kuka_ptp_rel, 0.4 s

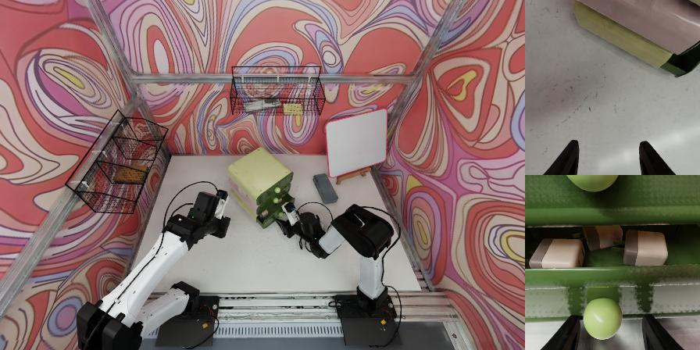R joints 36 114 30 59 -3 -1, 343 -40 21, 70 58 -41, 63 -78 -1, 51. L joints -23 59 51 -49 -2 -2, 246 202 164, 52 -18 -84, -35 -94 -2, 50. Camera -129 53 883, 64 0 -77, -1 -100 0

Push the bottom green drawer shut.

R: PTP_REL {A1 0.10, A2 3.68, A3 8.41, A4 -4.78, A5 0.16, A6 0.30}
R: GRIP(49.6)
L: PTP_REL {A1 -0.19, A2 -0.01, A3 -0.11, A4 0.12, A5 -0.13, A6 -0.37}
L: GRIP(50.3)
